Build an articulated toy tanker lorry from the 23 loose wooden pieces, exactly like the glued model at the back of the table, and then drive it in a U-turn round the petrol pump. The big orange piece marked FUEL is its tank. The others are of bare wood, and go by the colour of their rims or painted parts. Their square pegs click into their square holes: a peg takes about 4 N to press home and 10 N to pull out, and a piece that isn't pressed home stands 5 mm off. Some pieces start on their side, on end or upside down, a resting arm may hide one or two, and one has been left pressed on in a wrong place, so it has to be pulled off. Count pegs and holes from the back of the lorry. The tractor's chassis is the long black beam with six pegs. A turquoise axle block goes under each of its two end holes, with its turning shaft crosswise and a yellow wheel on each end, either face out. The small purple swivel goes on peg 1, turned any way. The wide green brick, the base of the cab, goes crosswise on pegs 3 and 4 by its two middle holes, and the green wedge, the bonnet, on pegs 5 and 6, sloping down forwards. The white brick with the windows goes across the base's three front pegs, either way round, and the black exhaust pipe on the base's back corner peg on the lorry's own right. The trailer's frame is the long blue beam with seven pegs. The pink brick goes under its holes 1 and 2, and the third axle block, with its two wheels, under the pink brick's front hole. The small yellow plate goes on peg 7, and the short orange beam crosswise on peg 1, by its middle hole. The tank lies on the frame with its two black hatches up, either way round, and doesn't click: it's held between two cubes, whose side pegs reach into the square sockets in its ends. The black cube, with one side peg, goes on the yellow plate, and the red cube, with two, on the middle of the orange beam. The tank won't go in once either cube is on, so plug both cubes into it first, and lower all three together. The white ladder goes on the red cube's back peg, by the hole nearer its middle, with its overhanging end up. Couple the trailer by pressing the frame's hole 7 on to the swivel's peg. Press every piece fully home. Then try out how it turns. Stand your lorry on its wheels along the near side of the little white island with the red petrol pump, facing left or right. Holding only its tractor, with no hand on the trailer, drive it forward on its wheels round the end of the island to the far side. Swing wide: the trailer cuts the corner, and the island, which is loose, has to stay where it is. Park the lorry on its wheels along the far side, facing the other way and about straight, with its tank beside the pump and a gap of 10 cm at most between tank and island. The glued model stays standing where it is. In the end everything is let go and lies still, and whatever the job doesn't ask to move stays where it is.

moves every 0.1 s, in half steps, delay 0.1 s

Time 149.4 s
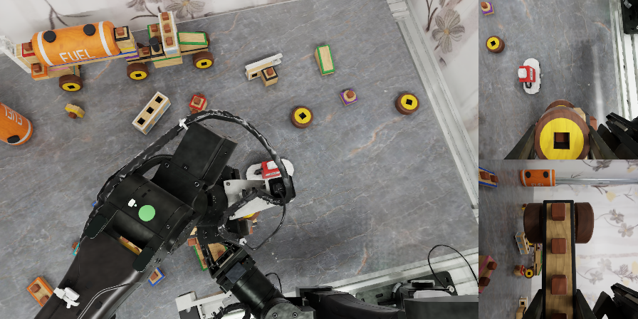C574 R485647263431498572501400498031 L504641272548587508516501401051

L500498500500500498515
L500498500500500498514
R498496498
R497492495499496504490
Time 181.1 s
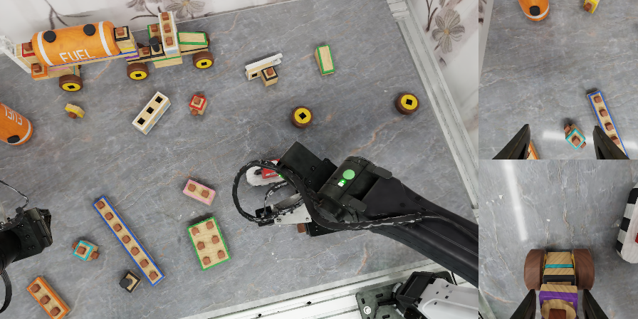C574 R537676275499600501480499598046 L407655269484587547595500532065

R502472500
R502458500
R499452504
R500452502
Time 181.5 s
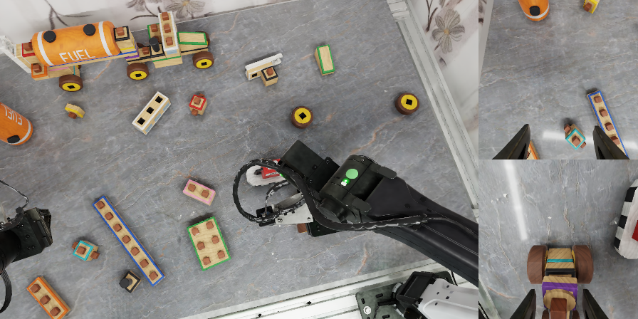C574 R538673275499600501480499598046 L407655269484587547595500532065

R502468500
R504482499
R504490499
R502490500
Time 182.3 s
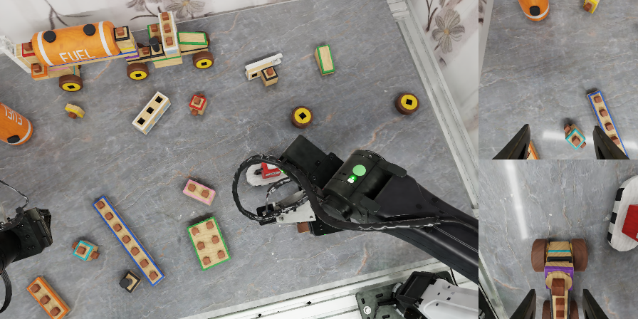C574 R538668275499600501480499598046 L407655269484587547595500532065

hold
hold
hold
hold
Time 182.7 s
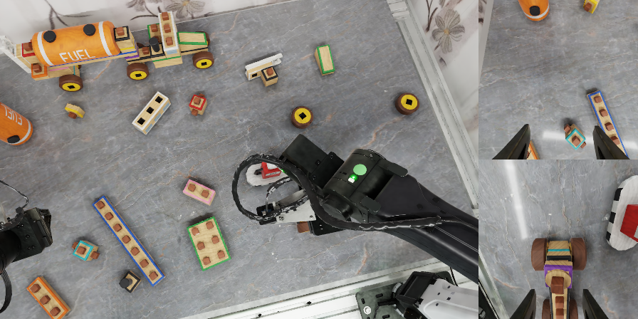C574 R538668275499600501480499598046 L407655269484587547595500532065

R498494500500504500500
R498488500500510500500
R500484500500520500500
R500484500498530500500
R502482498498540500500
R502482498498548500500
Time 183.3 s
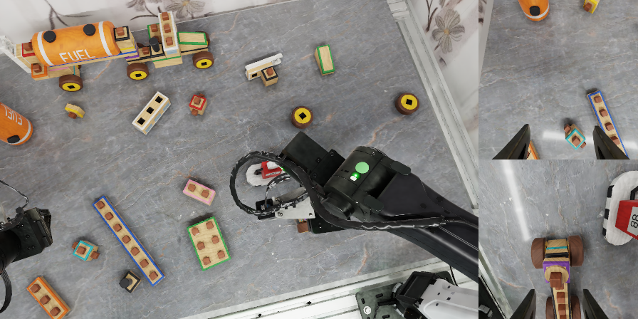C574 R537665275499600501488499599046 L407655269484587547595500532065

R503482497498554500460
R503482497498558502460
R503482497498560502473
R500482498500562502495
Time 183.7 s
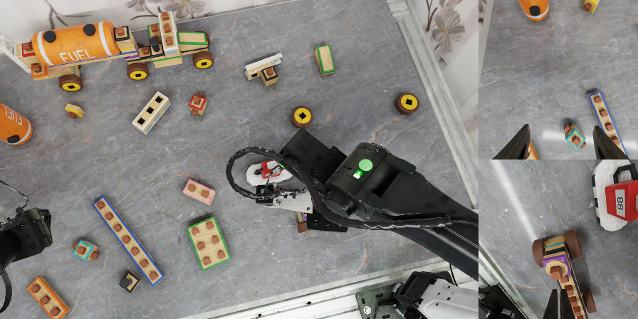C574 R538663275500600501512499599002 L407655269484587547595500532065

R500480498500562502500
R498480498500562502500
R500482498500562502500
R498482498500562502500
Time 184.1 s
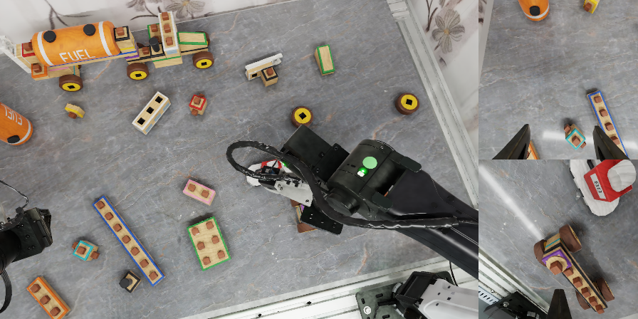C574 R538660275500600501540499592000 L407655269484587547595500532065

R500482498500562502500
R498482498500560502500
R498488498500560502500
R497496497500560502500
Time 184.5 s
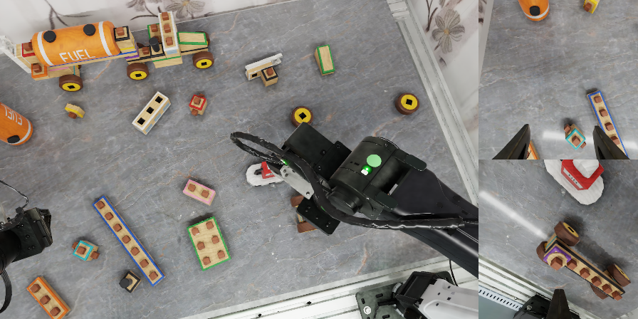C574 R538658275501600501564499577000 L407655269484587547595500532065

R497504497500562502500
R496510499500562502500
R496516499500560502500
R496520499500558502500
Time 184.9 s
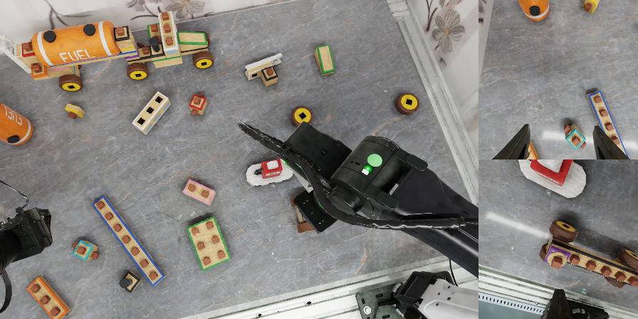C574 R539658275501600500583499556000 L407655269484587547595500532065

R496526499500554502500
R496526499499550504500
R496526499501544504500
R494524501501538504500
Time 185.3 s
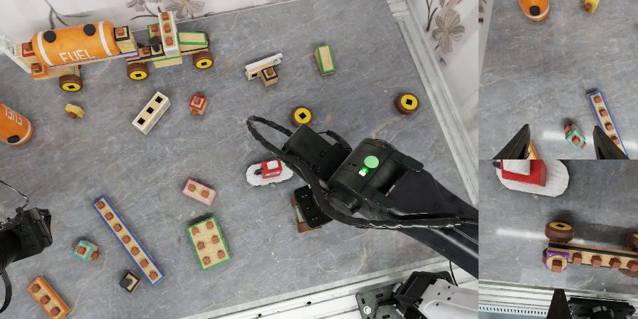C574 R539660274501600500594499534000 L407655269484587547595500532065

R494524501501526504500
R493524503501518504500
R494526501502510502500
R494524499500506502500
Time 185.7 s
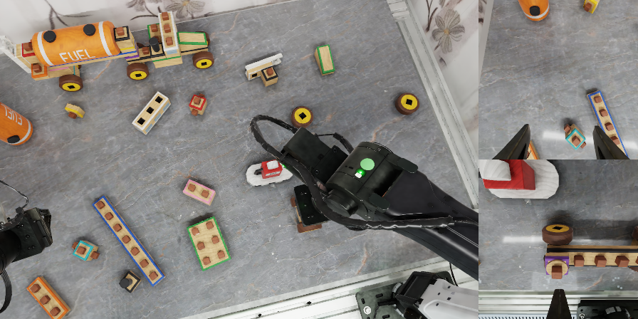C574 R539663274501600500597499522000 L407655269484587547595500532065

R494518501
R496516499
R496514499
R497514497
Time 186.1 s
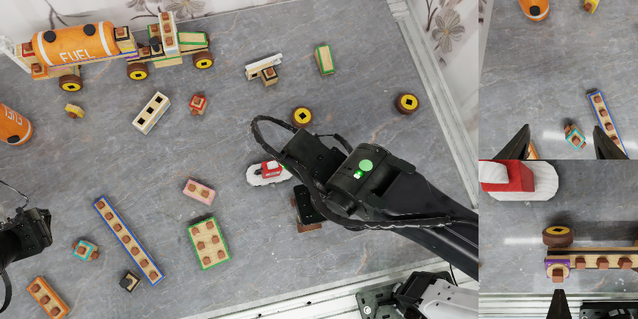C574 R538664274501600501598499521000 L407655269484587547595500532065

R498514498
R498514498
R498512498
R498508500
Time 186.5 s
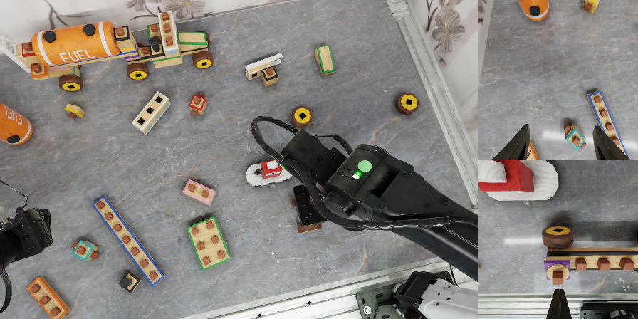C574 R538664274500600500598499520000 L407655269484587547595500532065

R498504500
R498504500
hold
hold
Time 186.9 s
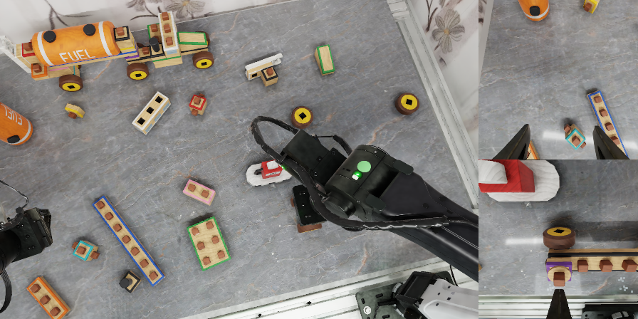C574 R538665274500600501598500520000 L407655269484587547595500532065

hold
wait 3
R500506498
R500512498
R500512498
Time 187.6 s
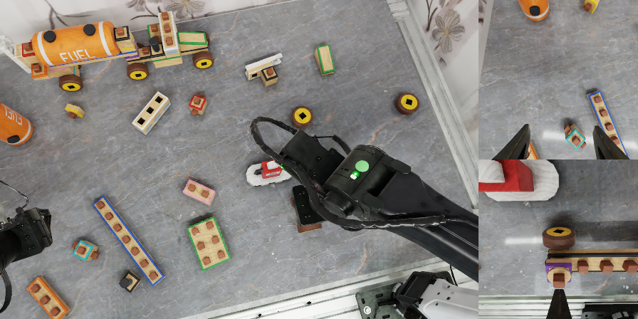C574 R538666274500600500598500520000 L407655269484587547595500532065

R498512500
R496510501
R496508501
R496504501
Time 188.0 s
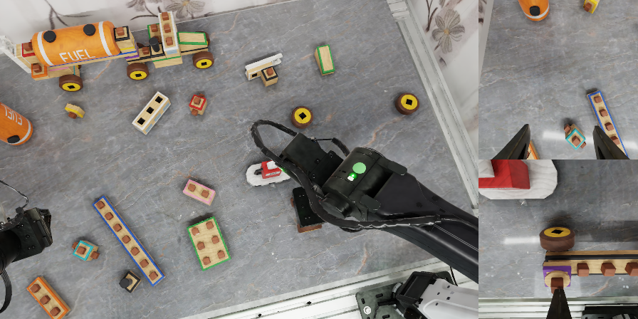C574 R539668274501600500598499520000 L407655269484587547595500532065

hold
hold
R500506498
R503512497498500498500
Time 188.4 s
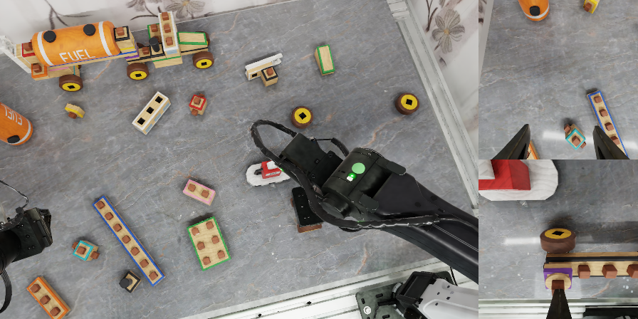C574 R538668274500600500598500520000 L407655269484587547595500532065

R505514495
R508516493497500495500
R510520492495500493500
R513522488493500492500
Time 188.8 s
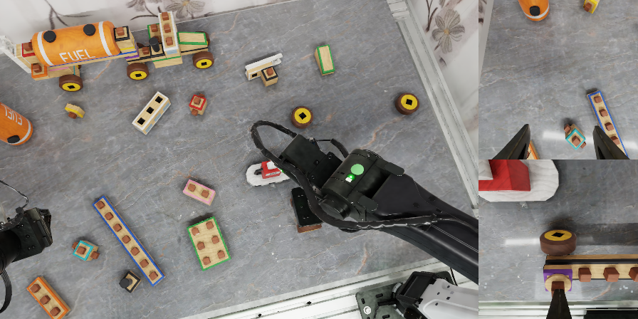C574 R538669274500600500598500519000 L407655269484587547595500532065

R515524487492500490500
R515524487492500490500
R515522487492500490500
R515522487492500490500
R510512490495500493500
R508502493497500495500
R503492497498498498500
R500484498502498500500
R500468498
R500454498
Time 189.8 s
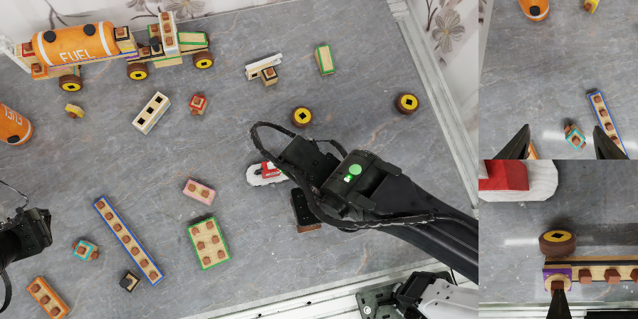C574 R538670274501600500598499519000 L407655269484587547595500532065

R500440500502500500530
R500434502502500502530
R502450498502500500520
R507466495
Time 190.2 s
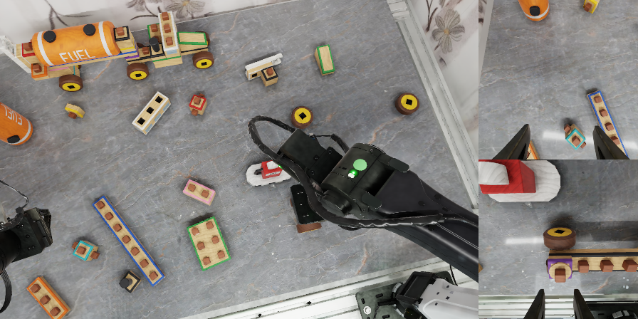C574 R537664275500600500598500519029 L407655269484587547595500532065

R508478493
R505480497
R502480500
R500480500
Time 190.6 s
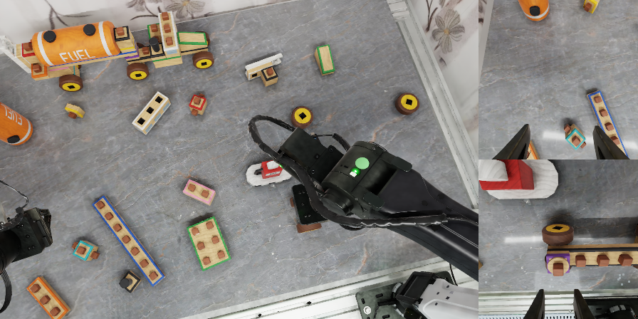C574 R538663274502600499598499519029 L407655269484587547595500532065

R500480502
R500484502
R500492502
hold
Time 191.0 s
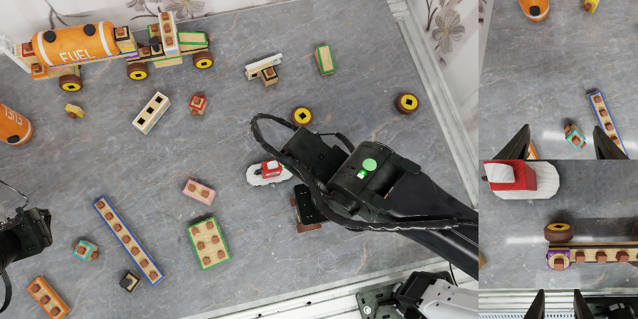C574 R538661274500600500598500519029 L407655269484587547595500532065

hold
hold
R500502502500500500520
R500502502500500500520
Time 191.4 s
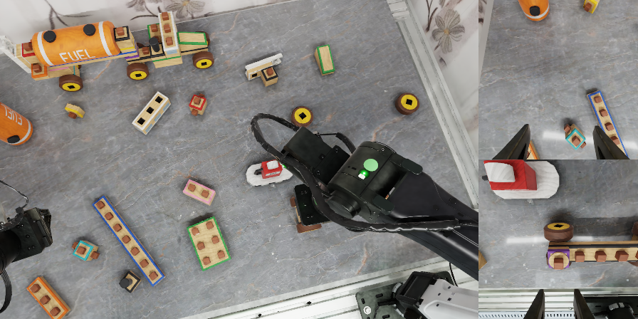C574 R538660274500600500598500519034 L407655269484587547595500532065

R500502502500500500511
hold
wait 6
R498488502
R494474499
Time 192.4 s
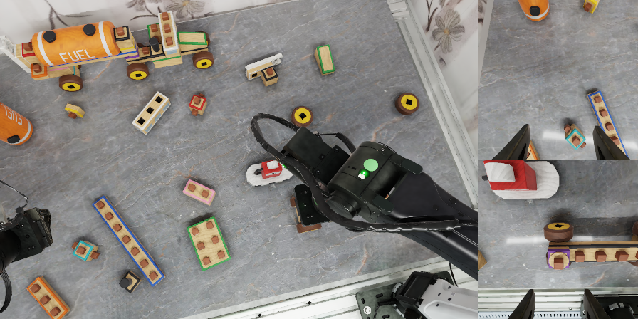C574 R538660274500600500598500519049 L407655269484587547595500532065

R469480491500496500534
R449496479498494498534
R433520469495492495518
R427534470495494495500
